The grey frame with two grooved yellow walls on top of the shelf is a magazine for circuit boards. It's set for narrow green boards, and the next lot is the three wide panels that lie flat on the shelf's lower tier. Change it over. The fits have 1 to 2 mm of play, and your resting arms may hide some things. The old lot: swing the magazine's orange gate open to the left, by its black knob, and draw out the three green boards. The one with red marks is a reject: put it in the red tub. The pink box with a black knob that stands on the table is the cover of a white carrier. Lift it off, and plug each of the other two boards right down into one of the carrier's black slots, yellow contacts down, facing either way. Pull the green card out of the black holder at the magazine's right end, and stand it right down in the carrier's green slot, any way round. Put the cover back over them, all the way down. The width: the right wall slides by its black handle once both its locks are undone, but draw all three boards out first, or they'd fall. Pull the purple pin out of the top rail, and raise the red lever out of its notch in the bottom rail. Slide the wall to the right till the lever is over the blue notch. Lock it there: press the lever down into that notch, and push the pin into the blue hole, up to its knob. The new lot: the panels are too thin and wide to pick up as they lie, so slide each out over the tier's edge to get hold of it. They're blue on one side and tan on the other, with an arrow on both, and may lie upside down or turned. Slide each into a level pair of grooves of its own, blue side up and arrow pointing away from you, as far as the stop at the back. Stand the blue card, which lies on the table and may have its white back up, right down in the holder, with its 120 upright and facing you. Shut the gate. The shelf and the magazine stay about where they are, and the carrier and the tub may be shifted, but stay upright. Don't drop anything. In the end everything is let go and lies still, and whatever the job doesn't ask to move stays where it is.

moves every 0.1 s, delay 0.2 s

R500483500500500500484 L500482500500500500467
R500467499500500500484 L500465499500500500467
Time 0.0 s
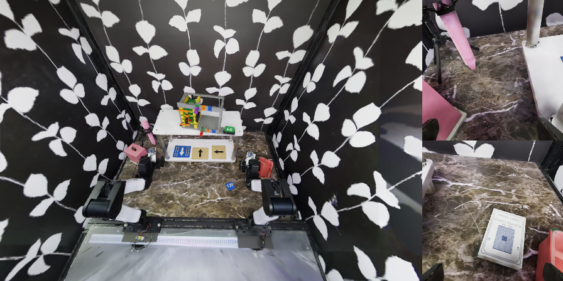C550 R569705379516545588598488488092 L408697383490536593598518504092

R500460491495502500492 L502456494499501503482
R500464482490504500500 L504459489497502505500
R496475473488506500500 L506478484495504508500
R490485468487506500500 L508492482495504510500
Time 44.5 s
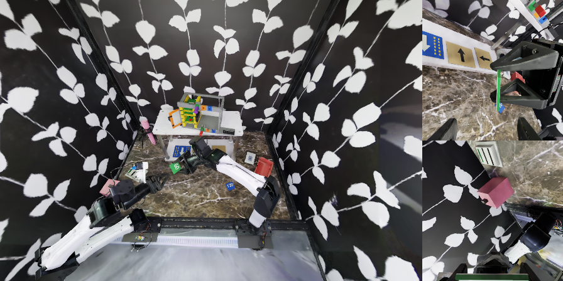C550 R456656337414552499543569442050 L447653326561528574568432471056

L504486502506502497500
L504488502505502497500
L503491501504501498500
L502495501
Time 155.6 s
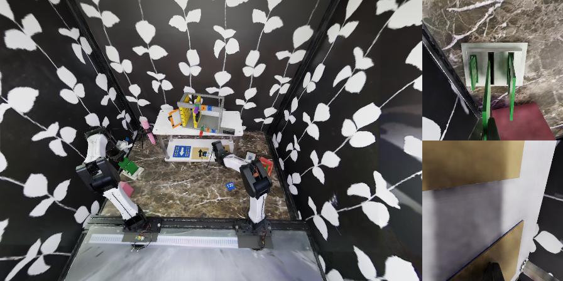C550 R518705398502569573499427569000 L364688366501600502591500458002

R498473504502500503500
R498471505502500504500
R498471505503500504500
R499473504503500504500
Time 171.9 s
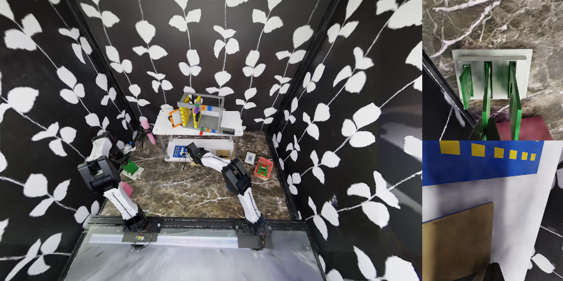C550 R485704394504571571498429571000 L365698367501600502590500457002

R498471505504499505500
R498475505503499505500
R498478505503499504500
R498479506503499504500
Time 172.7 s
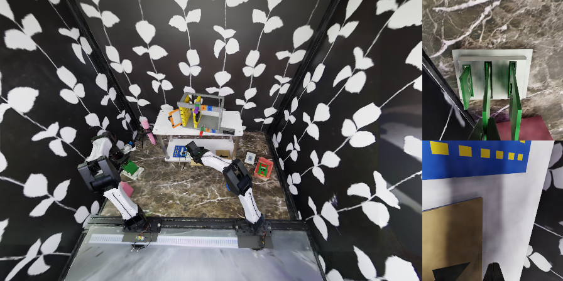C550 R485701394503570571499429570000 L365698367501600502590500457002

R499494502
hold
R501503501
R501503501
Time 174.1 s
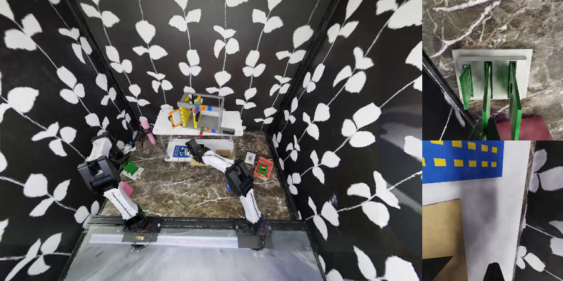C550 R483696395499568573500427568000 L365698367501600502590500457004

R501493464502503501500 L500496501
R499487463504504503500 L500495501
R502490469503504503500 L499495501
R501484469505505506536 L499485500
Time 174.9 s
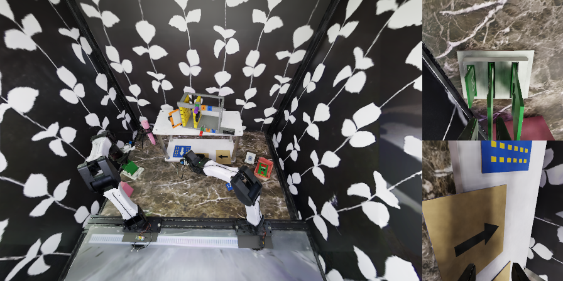C550 R484695375498567574504426567035 L365695368500600504590502457017

R503456490512512520500 L502474458500488510523
R503467492509511516500 L501477458502487511512
R503471492508510515500 L500479460504487511500
R503472491508509515500 L501485463504487509500
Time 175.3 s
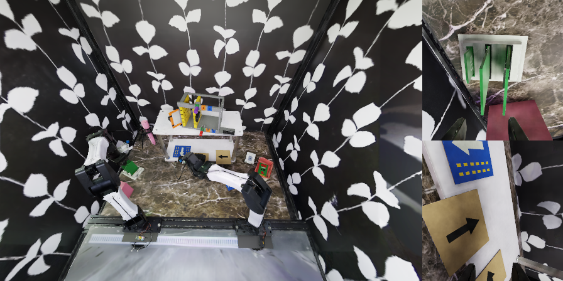C550 R483681370493557581524422557035 L366688360495600502592506462039

R503471491509509515500 L504489460503488507500
R503463490511510517500 L502491473506471504500
R503456491512511520500 L499493487509454502500
R503452491513512522500 L497498496510440499500
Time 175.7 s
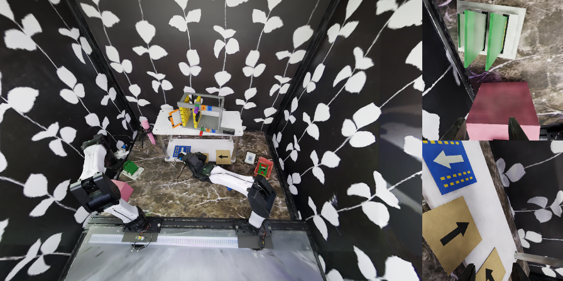C550 R483673368491550586538422550035 L367683348487599504595514472039

R504451491513513523500 L498501497511432498500
R504450492513513524500 L498501497511428497500
R504449493513513525500 L498501497512427497500
R503445495514513526500 L499501497512426497500
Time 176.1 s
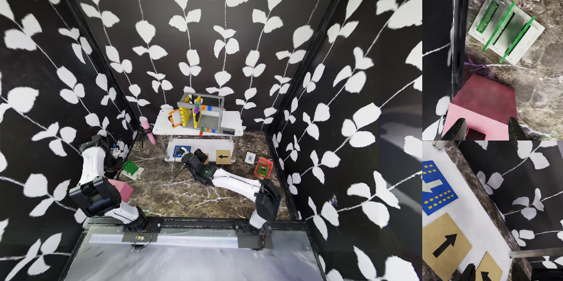C550 R483660366490538592555426537035 L367682346485599506596513524039

R503440496515513527500 L498501497512426497500
R504443496514512526500 L499497483510441502500
R505447496513511524500 L499493468508456507500
R505453496511510522500 L498488459506469511500
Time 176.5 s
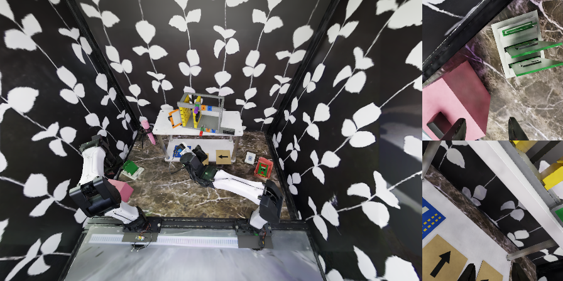C550 R482648364493525596572435523035 L367682346485599506560504580039

R505453496511509522500 L496481456507476514500
R504452496511509523500 L495481455507479515500
R504459497510508520500 L496487462504484512500
R504456497510509521500 L495502471502488508500
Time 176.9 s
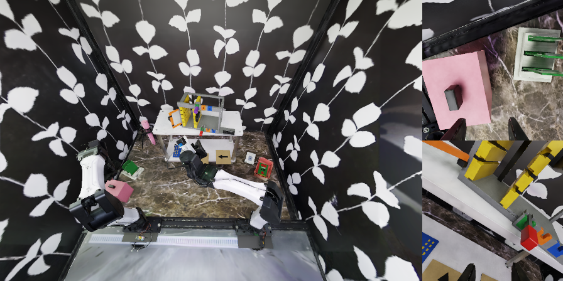C550 R482636364497514599584447510035 L368678335476597508533501594039

R503455498511509522500 L493516479500492504500
R501452499512510524500 L494518486498494502500
R500454500512510524500 L493508494500496503500
R500456501512510523500 L493499500502498505500
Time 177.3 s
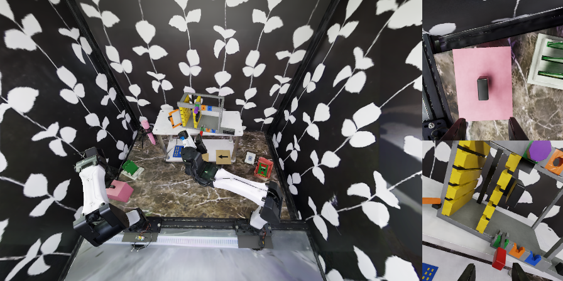C550 R484622364502503600593464499035 L368679326470595507523500597039

R500459501511509521500 L494498499502498504500
R500470500508506516500 L495499498501498504500
R498475501506505512500 L496499497500498504500
R496480503505504509500 L496499497500498503500
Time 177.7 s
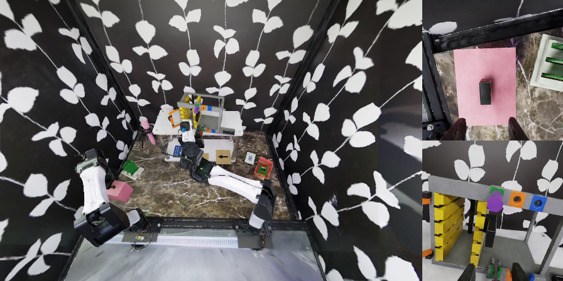C550 R484609366512491599598487487035 L368680326469595507522500598039

R493483505504504508500 L497499498
R494490504503503505500
R496496506501502502500
R498499508
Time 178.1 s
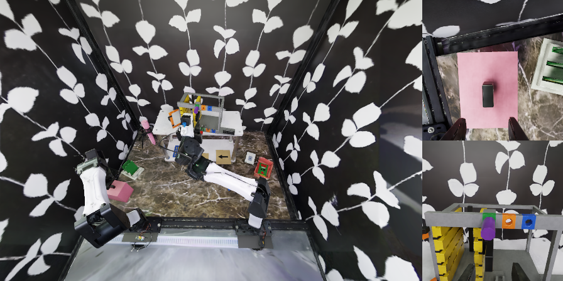C550 R483601367517487598599500483035 L367680325467594507521500598039

R498500510
R497502512
R494504512499500498500
R491506512
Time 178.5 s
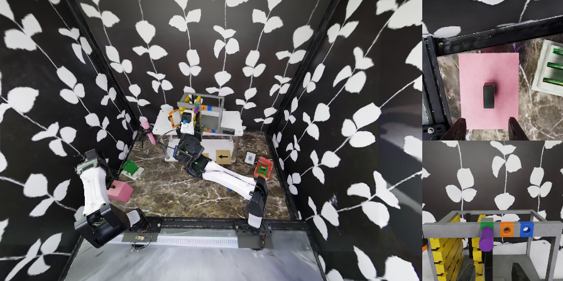C550 R484598368519486597598503481035 L367680325466594507520500598039

R490506510
R490506508499498497500
R490506505499498498500
R490505504
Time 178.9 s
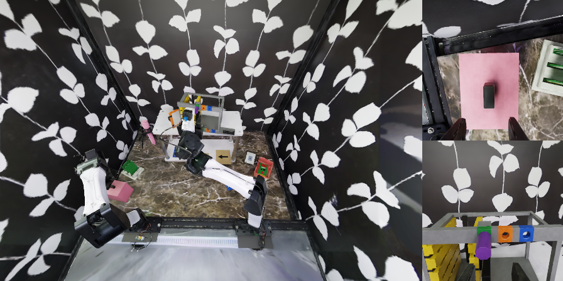C550 R485598371521486597598503479035 L366680325466594507520500598039

R490506504
R490506504499498498500
R492506503499498498500
R495503502
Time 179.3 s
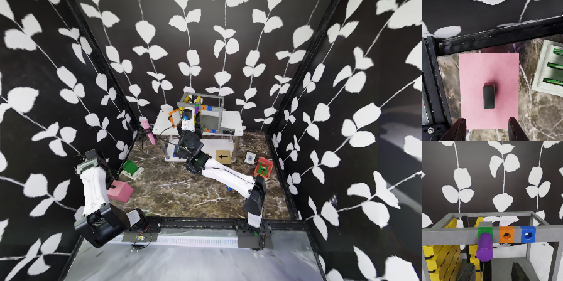C550 R484598371521486597598503479035 L366680325466594507520500598039

R498501500
hold
hold
hold
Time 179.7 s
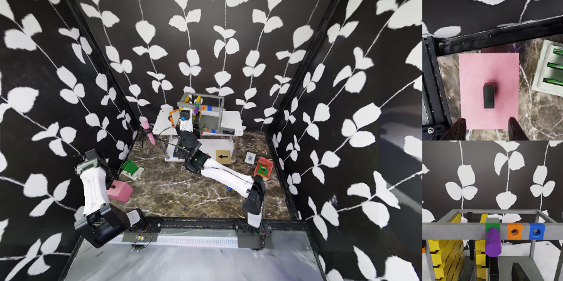C550 R482600372519487597598501481035 L366680325466594507520500598039

R502498509 L497509500
R504497516 L495517501
R504497517 L494518502
R502500516 L493515505
R499502512 L492512507
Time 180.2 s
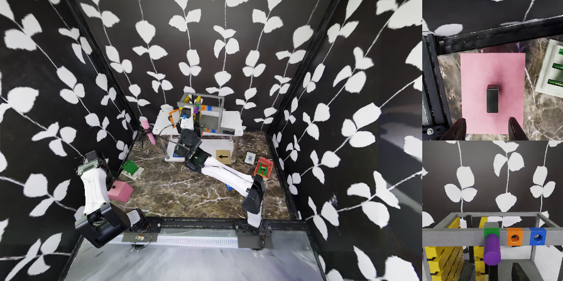C550 R484598375520486597598502480035 L366683324467594505518501598039

R498502511500499498500 L493512507502501501500
R500502511 L494512506
R500501507 L496508506
R500500507 L496508506
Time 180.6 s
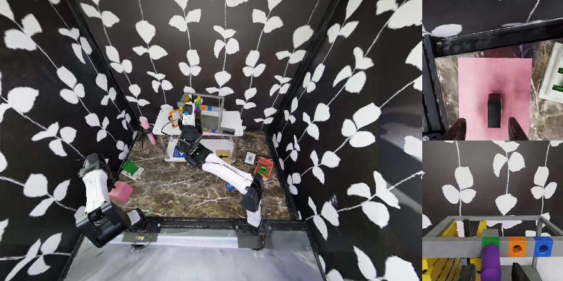C550 R484598379519486597598502481035 L364687324466594505517501598039

R500499507 L496509506
R501499508 L496511505
R501500509 L496511505
R501502506 L497508505500503499500
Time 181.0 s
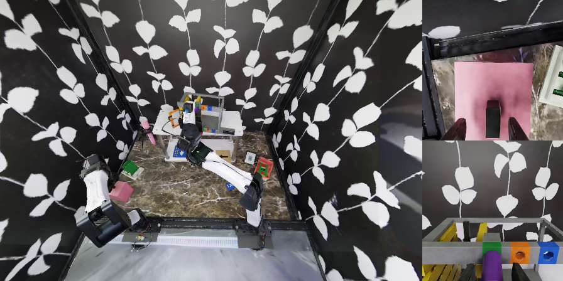C550 R484598381519486597598501481035 L363689324465594506517500599039

R500502504 L498505506500503499500
R499502502 L499504505500503499500
R500502501 L500503504
L500503504
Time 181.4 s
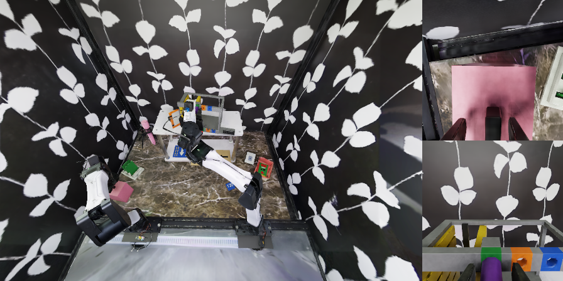C550 R485597382519486597598501481035 L363691325465594506517500599039

L500503504
L500503503
L500502502
hold
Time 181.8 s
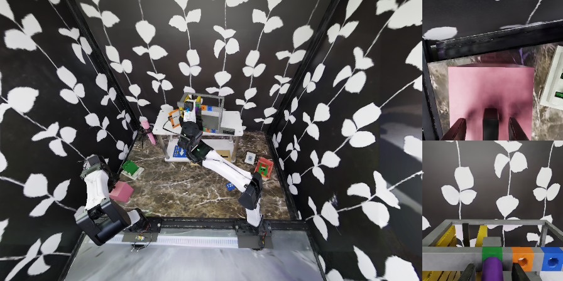C550 R485597383519486597598501481035 L362691325466594506518500598039

hold
hold
hold
R500501500500500500465 L500500500500500500461
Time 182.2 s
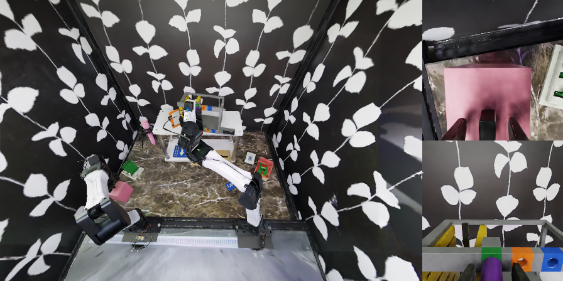C550 R485597383519486597598501481035 L362692326466594507519500598039

R499501500500500500465 L500500500500499500461
R500501500500500500484 L500500500500499500483
R500501500500500500483 L500500499500499500487
R500501500500500500483 L500500499500500500487
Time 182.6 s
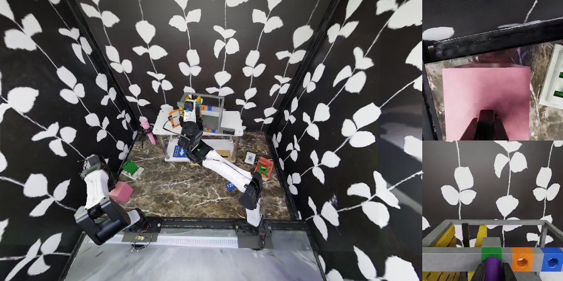C550 R485597383519486597598501481017 L363692326467594507519500598014

L500500499500500500487
hold
hold
hold
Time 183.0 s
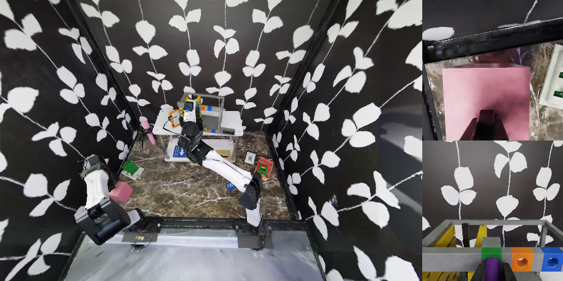C550 R485598383519486597598501481017 L363692326467594507519500598014

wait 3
R499501497 L500492500
R498501493 L501485500
R498501494 L507475495497500498490
R500501495 L512466492495501496490
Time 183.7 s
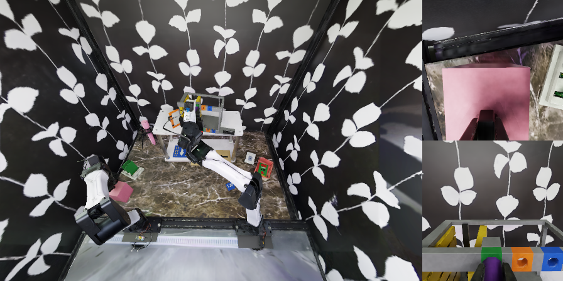C550 R485598383519485597598502481017 L363692326467594507519500598014

R501501496 L514457498496503498490
R501501496 L517455502497504498490
R501501496498501498490 L518457505497505499490
R501501496498501498490 L516459512498505500490
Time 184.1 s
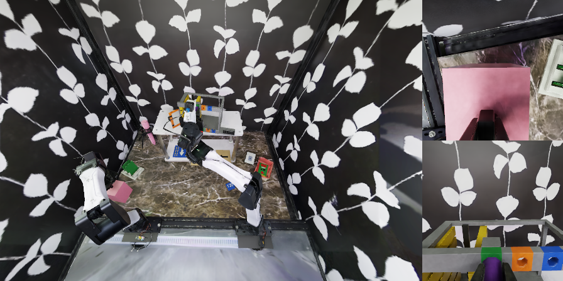C550 R485598383519485597598503481017 L365683324469595504521502598014

R501501496498501498490 L515462518499504501490
R501501496 L513463523499504502490
R500501496 L508473515500502502490
R500501496 L507476518500502503490
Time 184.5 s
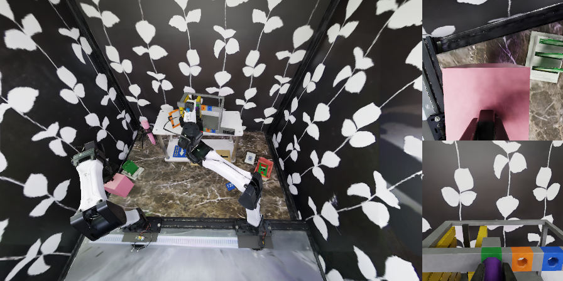C550 R485598383519485597598503481017 L370671330471596506528502596014

R500501497 L508478524501503503490
L509476532501504504490
L509478538503504504490
L508481535502503504490
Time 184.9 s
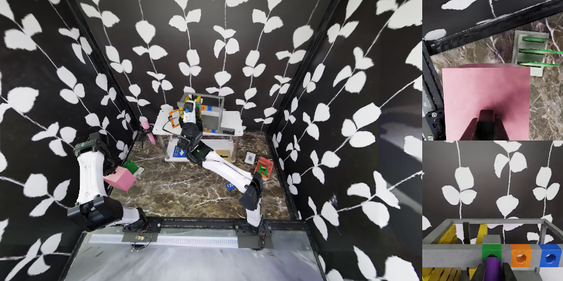C550 R485598381519486597598502481017 L373665338471595508533502594014

L507485530502502504490
L505488525502502503490
L504490520502501503490
L503490517502501503490
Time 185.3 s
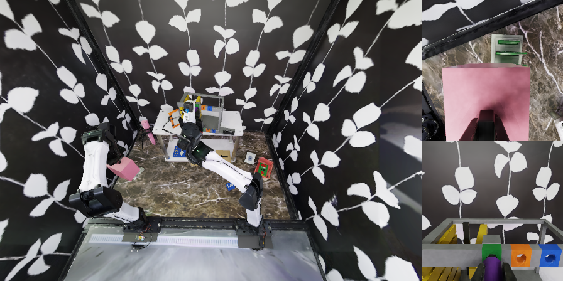C550 R484598381519486597598501481017 L377661350471595512539500592014

L503490516502501503490
L503490514501501503490
L502490512501501504490
L502491511502501504490
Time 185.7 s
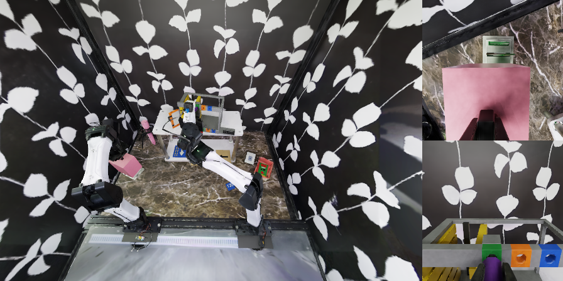C550 R484598381519486597598501481017 L378661355472595513540500591014

L502492510502501504490
L501491511502500503490
L500491510502500503490
L500491507502500503490
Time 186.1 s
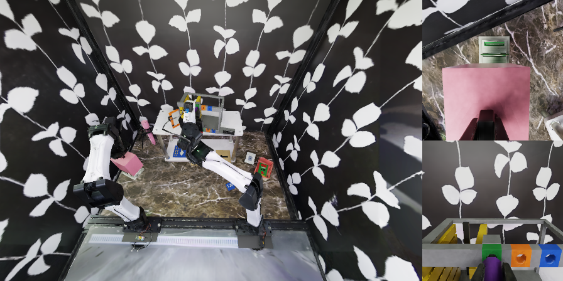C550 R484598381519486597598501481017 L379661358472595513542500591014

L501492504502500503490
L501491503502500503490
L500491503502500503490
L500491503502500503490
L500493503502500503490
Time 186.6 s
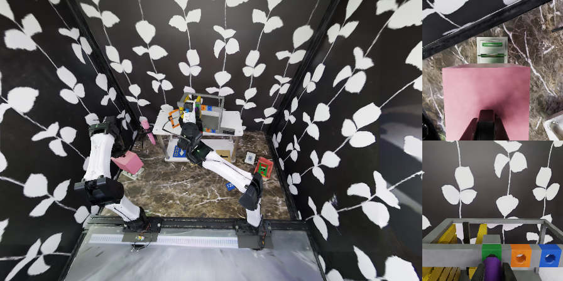C550 R485598381519486597598501481017 L379661359472595513542500591014

L499496501
hold
hold
hold
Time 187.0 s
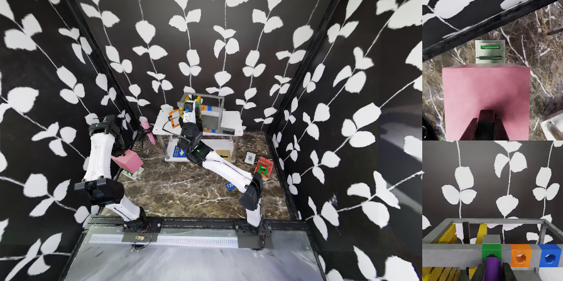C550 R485598381519486597598501481017 L379659360470594515542499591014

hold
hold
R499500494 L493500504
R498500489 L485501507
R498501484 L479502511
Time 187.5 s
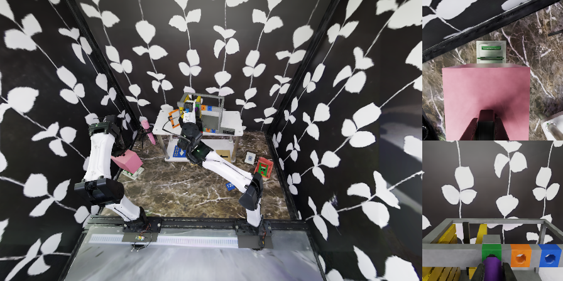C550 R485598381519486597598501481017 L379659360469594515542500591014

R497501480 L476504511
R496500474 L476504513
R495500469 L478503514500503499490
R501500465500497498490 L480506514501503499490
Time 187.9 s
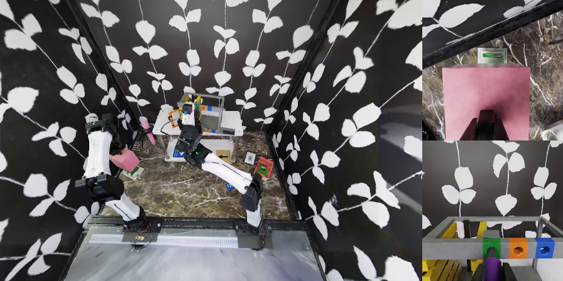C550 R484598378520486597598502480018 L373659362468594513540501592014

R508495463502494499490 L483509512501504499490
R529482467503489502490 L490513509501504498490
R545471472505486506490 L495515507501504498490
R548470479504486507490 L499517506500503498490
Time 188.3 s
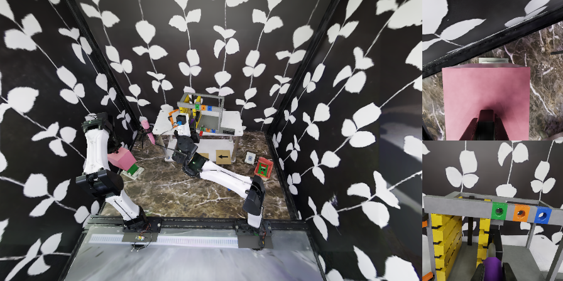C550 R481606369518491598598489481018 L367660365467594513540501592014

R543475483504485507490 L500516505501503498490
R534484486503483505490 L500513505502502498490
R530493487502482502490 L500512504503502498490
R530492486502481503490 L501513503503502499490
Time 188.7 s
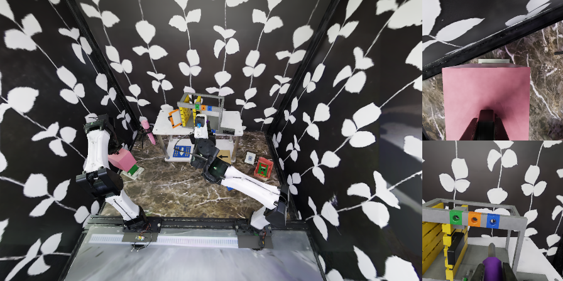C550 R498600361513491599599492487018 L366664366468594512541503591014

R532489484502480504490 L501514502503502499490
R531488483502480505490 L501514502504502499490
R530487484503483506490 L500515503505502500490
R527486485504486507490 L500517503505502500490
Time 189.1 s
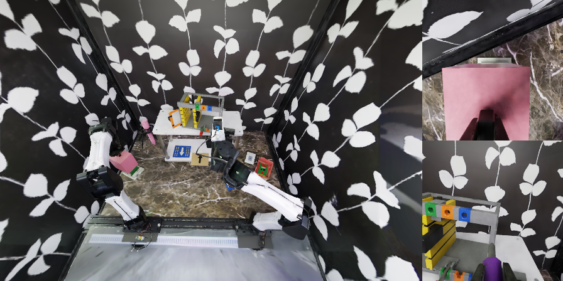C550 R512599358504492600599490496018 L366670366469594510541504591014

R516488489504489507490 L500512504505502500490
R513488490504490507490 L499510505505502500490
R511488491504491507490 L499509505505502500490
R513487491505492507490 L500509503505502499490
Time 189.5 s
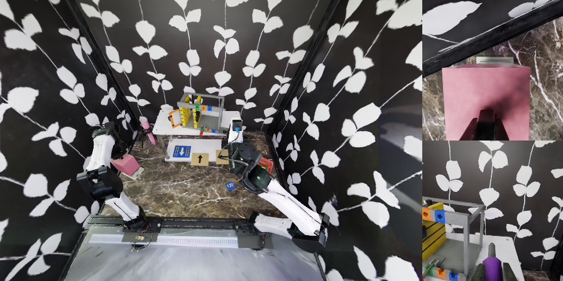C550 R524597355500491600600493500018 L366677366469594510541504591014

R512485490506492507490 L500508502504502499490
R508486490506492507490 L500504502505502499490
R501488492505491506490 L500504501505501499490
R496490493504491506490 L501505501504501499490
